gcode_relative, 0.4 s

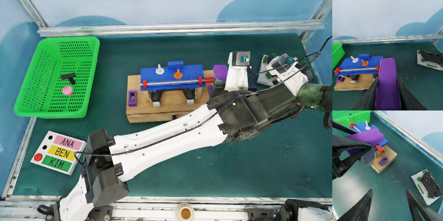R 311 -246 226, 56 48 -68, 73 -68 12, 67. L 334 -121 245, 91 7 -42, 4 -100 -8, 36. Camera 2 6 708, 47 5 -88, 2 -100 -5

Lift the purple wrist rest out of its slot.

T1 G91 G1 X9.5 Y28.5 Z-7.9 A-9.8 B0.1 C4.8 S48.9
T2 G91 G1 X-13.2 Y50.6 Z-22.7 A3.2 B9.9 C0.6 S31.3
